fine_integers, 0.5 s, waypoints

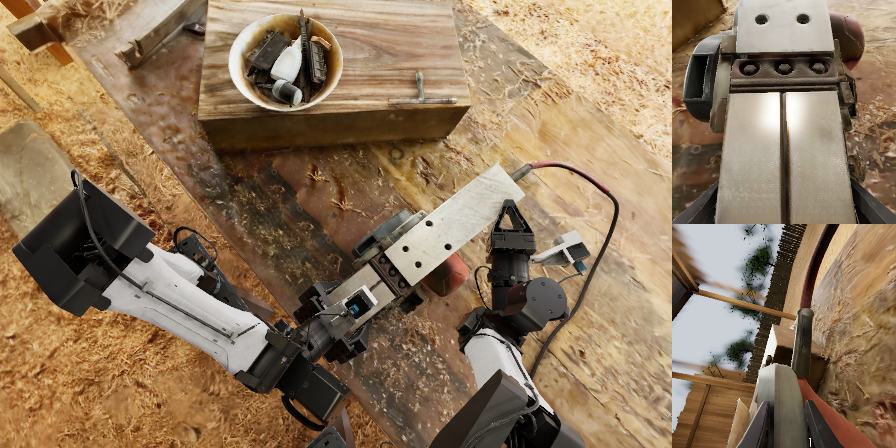R 515 -34 146, 72 69 -3, 17 -22 -96, 26. L 197 15 85, 80 5 -60, -2 -99 -10, 87. Camera 130 -3 748, 20 22 -95, 78 -63 2
51474,-3379,14594,-16098,4332,-8383,2623,19686,1509,8462,-27371,908,-13614,8674

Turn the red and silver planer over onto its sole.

52577,-14022,15732,-16400,6652,-9876,1638,21054,-3655,11809,-29277,2120,-14681,7592
